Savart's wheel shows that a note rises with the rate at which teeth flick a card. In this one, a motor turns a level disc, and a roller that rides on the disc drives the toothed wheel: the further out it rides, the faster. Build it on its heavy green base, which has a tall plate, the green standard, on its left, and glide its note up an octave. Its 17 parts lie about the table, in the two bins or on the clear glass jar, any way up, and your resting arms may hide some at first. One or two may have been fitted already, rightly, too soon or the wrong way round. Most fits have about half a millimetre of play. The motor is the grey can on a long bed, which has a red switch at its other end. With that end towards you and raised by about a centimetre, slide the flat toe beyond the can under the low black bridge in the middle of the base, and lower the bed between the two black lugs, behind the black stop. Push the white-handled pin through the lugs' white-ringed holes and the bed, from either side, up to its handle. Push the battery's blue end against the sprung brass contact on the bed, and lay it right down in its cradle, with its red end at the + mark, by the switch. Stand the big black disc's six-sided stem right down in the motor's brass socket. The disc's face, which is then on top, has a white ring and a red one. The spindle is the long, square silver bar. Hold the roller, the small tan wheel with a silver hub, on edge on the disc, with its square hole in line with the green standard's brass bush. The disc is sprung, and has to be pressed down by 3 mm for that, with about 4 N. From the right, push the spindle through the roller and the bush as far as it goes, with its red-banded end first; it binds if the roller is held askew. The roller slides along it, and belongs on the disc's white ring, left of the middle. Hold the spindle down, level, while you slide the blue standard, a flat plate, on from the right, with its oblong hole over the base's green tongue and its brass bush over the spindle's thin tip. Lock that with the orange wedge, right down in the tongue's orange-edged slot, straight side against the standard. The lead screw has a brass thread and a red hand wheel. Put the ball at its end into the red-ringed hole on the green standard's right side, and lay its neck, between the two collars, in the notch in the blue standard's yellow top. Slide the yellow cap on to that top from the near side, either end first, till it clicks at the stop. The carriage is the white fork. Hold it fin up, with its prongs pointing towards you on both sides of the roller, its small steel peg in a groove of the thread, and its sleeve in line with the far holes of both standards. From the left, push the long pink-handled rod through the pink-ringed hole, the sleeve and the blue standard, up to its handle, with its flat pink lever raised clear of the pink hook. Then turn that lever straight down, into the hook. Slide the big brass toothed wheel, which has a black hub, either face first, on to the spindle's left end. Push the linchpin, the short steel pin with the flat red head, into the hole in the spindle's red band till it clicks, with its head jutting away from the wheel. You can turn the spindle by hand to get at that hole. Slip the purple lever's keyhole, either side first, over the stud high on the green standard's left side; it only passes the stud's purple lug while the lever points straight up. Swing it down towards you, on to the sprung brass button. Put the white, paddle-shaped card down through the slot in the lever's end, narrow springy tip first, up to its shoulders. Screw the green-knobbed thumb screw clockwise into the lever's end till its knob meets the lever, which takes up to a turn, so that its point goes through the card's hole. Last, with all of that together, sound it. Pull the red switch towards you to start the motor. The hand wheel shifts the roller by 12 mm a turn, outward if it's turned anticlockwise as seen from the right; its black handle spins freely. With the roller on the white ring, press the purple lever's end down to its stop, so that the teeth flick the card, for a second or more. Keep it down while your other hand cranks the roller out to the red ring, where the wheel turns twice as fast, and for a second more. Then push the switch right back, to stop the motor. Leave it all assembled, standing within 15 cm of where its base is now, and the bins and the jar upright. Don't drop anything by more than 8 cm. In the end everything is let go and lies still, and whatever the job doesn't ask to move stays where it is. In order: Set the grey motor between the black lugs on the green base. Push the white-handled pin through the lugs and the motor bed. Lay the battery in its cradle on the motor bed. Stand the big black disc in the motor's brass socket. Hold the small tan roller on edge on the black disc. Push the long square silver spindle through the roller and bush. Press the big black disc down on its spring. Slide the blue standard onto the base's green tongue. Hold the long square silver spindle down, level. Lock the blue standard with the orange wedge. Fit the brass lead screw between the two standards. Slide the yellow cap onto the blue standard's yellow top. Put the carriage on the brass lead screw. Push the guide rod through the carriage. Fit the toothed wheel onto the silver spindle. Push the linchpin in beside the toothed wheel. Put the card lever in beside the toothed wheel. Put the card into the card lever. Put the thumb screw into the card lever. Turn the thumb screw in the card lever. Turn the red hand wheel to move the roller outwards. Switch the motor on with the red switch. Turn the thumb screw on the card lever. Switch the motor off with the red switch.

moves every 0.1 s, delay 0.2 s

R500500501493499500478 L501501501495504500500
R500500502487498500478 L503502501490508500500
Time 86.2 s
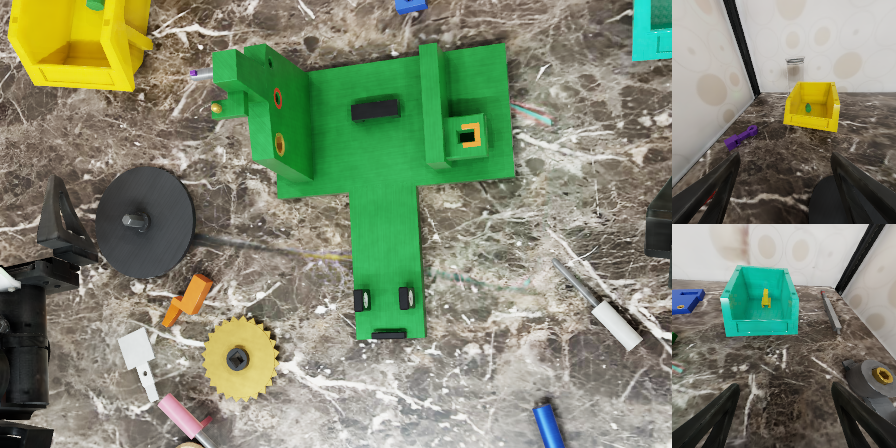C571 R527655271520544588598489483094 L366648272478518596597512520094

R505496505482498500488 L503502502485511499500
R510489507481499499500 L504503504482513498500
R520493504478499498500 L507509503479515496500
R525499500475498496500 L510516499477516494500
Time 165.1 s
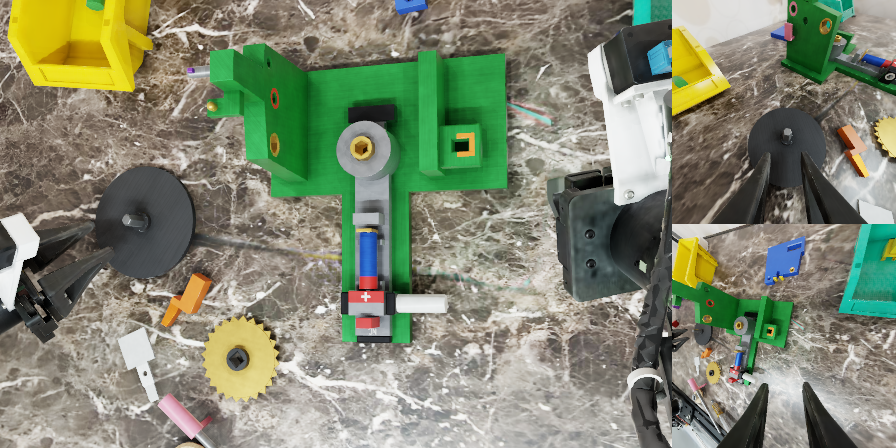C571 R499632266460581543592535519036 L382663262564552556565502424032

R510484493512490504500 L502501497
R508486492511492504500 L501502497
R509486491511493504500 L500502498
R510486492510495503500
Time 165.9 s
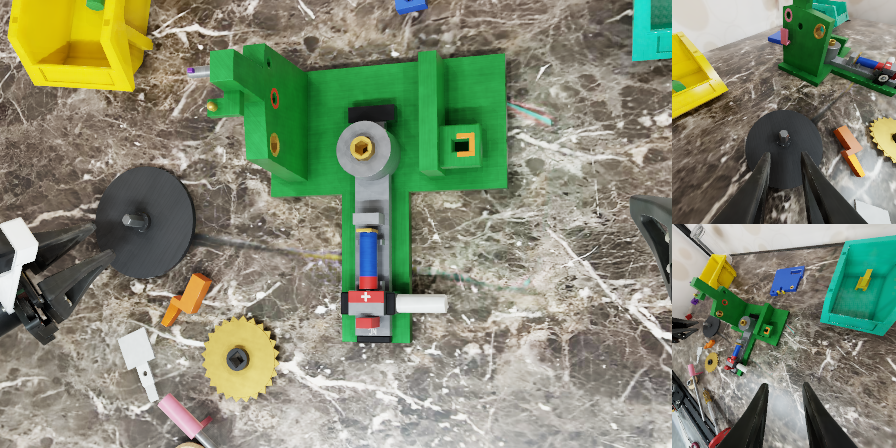C571 R510625262453571551588534533036 L383663261566551556564502423032

R505490494507496503500
R503491494506496502500
R500492495505496502500
R498493495504497502500
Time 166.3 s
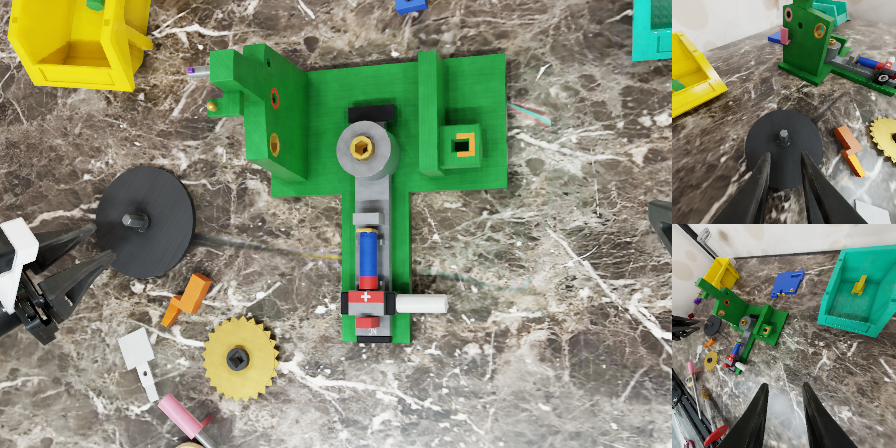C571 R513624261451569553587534536036 L383663261566551556564501423032

R497493496504497502500
R497493496504498502500
R498494497504498502500
R498494498504498502500
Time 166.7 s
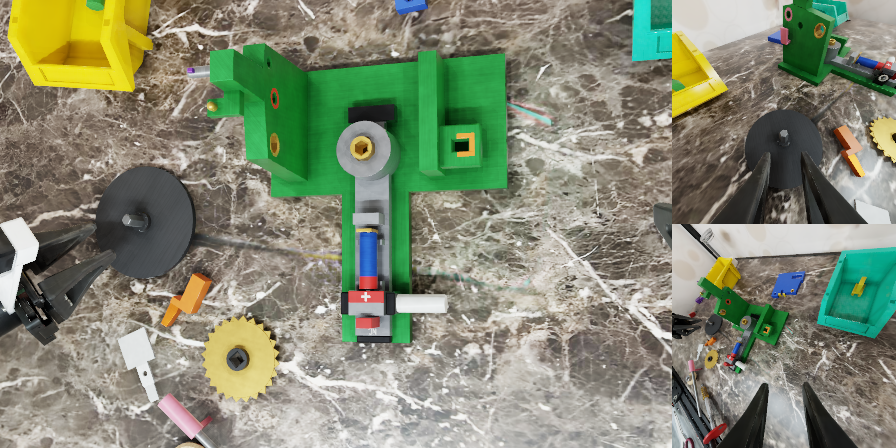C571 R513624261450569553586534537036 L383663261566551556564501423032

R499495500503499501500
R499498501
hold
hold
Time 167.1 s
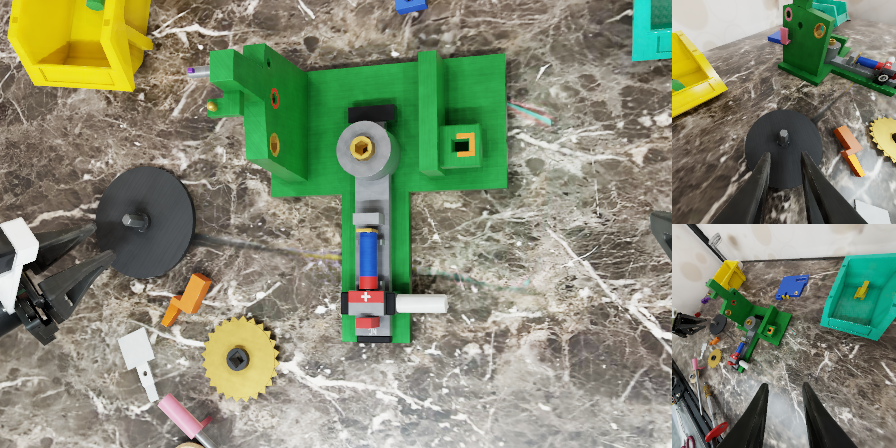C571 R512623260449567554585534539036 L383663261566551556564501423032

hold
hold
hold
hold
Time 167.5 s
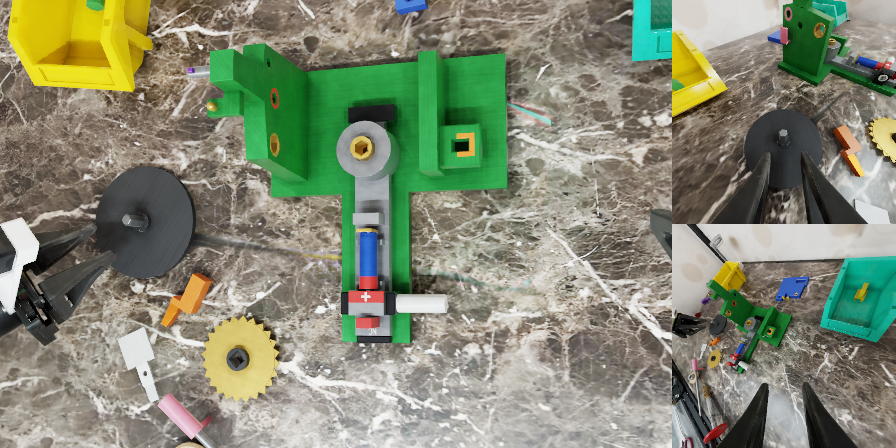C571 R512623260449566555585534540036 L383663261566551556564501423032

L502494500499494501500
L505489499499489502500
L505489500500484503500
L503488506502481504500
L498492509503478502500
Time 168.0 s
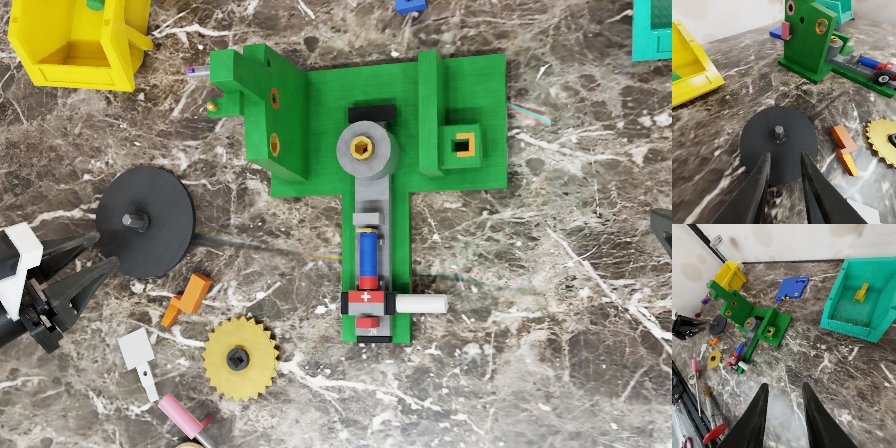C571 R512623260449566555585534540036 L385663258562553558569499427032

L495494511503476501500
L493494512505478500500
L492493514506481500500
L491493514507483500500
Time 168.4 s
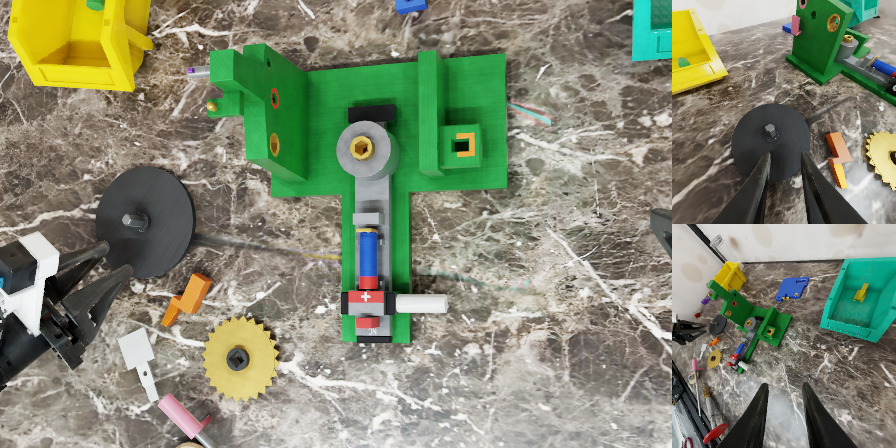C571 R512623260449566555585534540036 L387664257552556565579498438032

L492493513507485500500
L494491512507489500500
L494490512507492501500
L495489511506495501500
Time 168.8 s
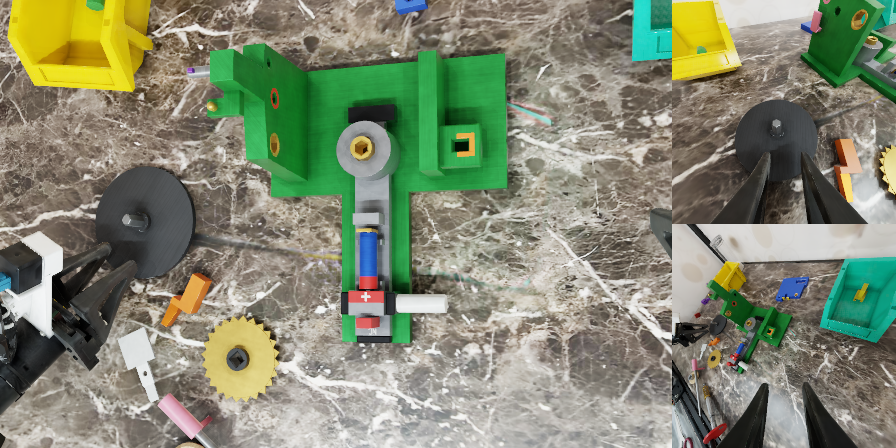C571 R512623260449566555585534540036 L385666257542555572587498450032

L496491509505496501500
L498492507505497501500
L498492507505498501500
L499493506504498501500
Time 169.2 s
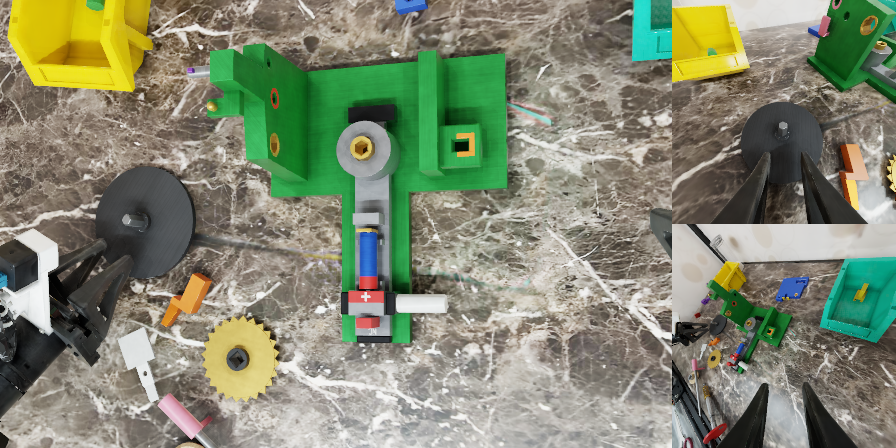C571 R512623260449566555585534540036 L385666258540554574588499453032

L499495504
L500497502
L500498501
hold
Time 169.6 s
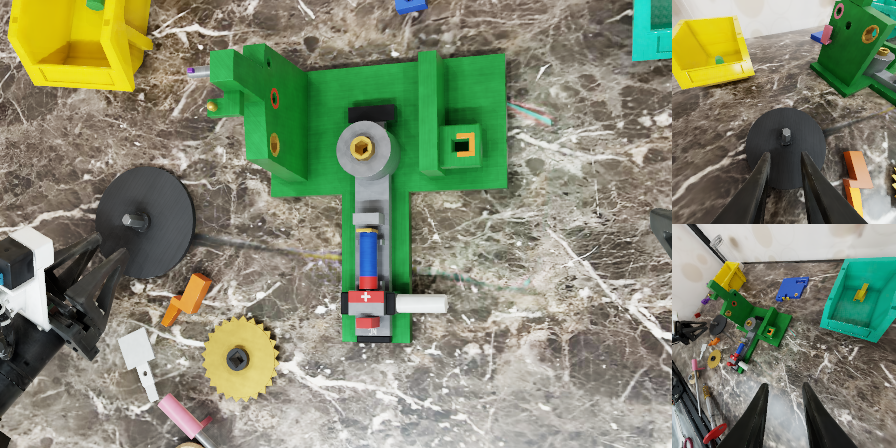C571 R512623260449566555585534540036 L384664260538552576589501455032

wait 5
L502501502500503500500
L503503505500504500500
L504505507500506500500
L505504510500507500500
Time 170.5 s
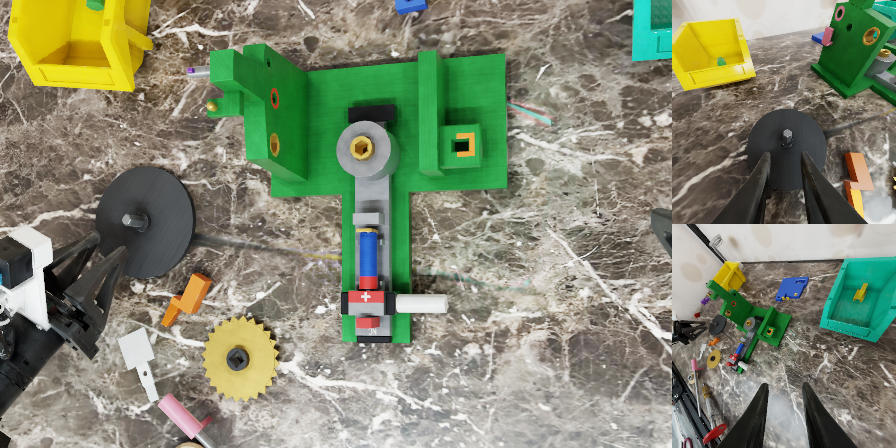C571 R512623260449566555586534539036 L384664260538552577589501455032

L505499513502508500500
L506497513503508500500
L505498510503507500500
L504498507503506500500
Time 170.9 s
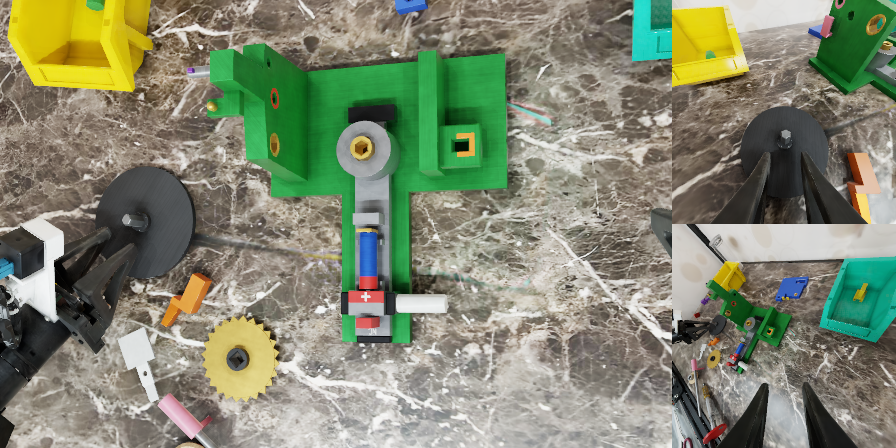C571 R512623260449566555586534539036 L385667262541554574587499451032

L502497505503504500500
L502496505503503500500
L502496505502503500500
L501497505502503500500
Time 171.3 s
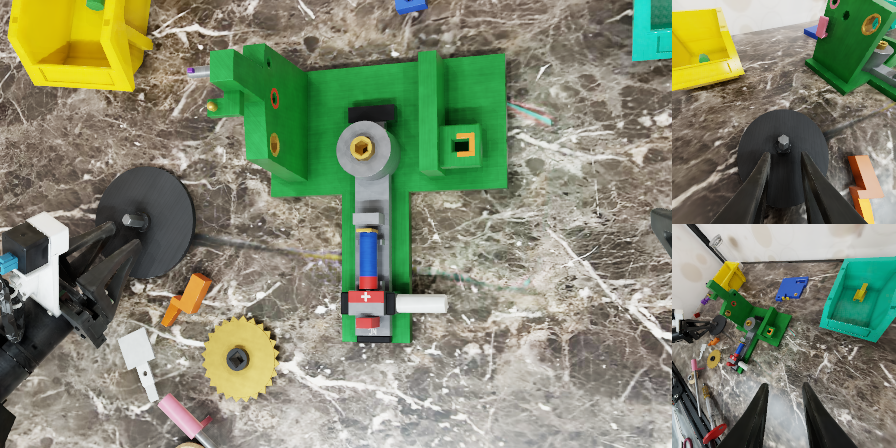C571 R512623260449566555586534539036 L386667263544553573586500449032

L501498504
hold
hold
hold
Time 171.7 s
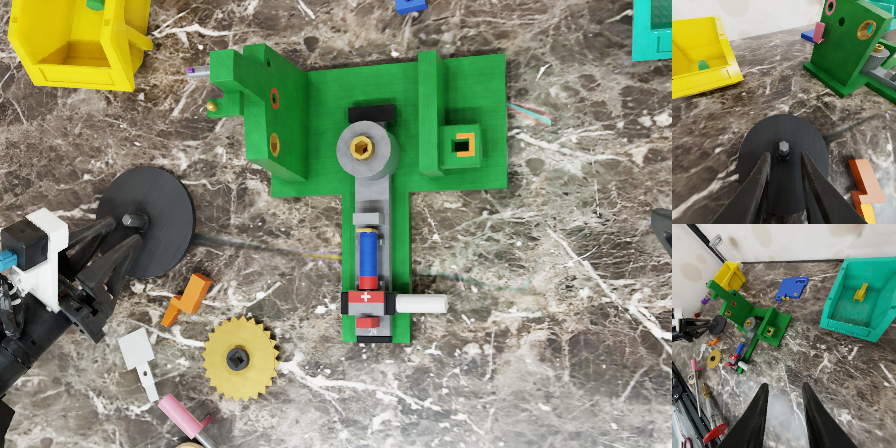C571 R512623260449566555586534539036 L387666264546552572584501446032

L500501502
L500502504
L501503505
L502503506
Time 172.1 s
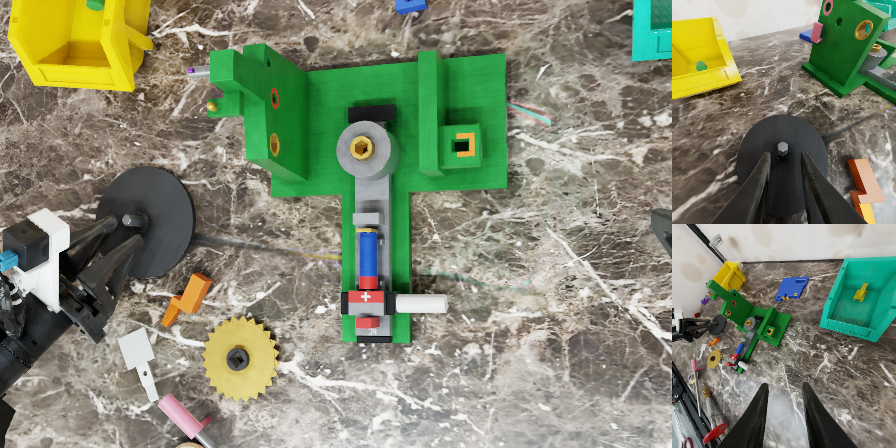C571 R512623260449566555586534539036 L387666264546552572584501446032

L503502506
L503502506
L504502506
L503503506
